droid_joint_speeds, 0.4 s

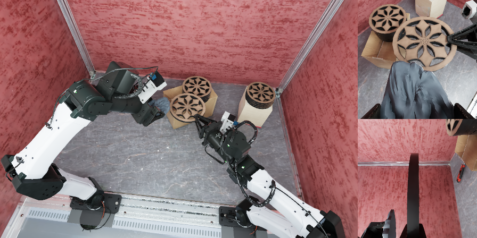R joints 41 53 33 20 1 91, 267 -74 297, 76 65 0, -1 0 -100, 9. L joints -40 79 106 -71 7 6, 240 72 372, 47 -55 -69, -76 -65 0, 74. Camera -159 -31 904, 56 3 -83, 10 -99 3

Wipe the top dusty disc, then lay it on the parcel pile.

[0.02, 0.00, -0.02, 0.04, 0.04, -1.47, 1.00, 0.00, -0.01, 0.00, -0.01, 0.00, 0.01, 0.66]
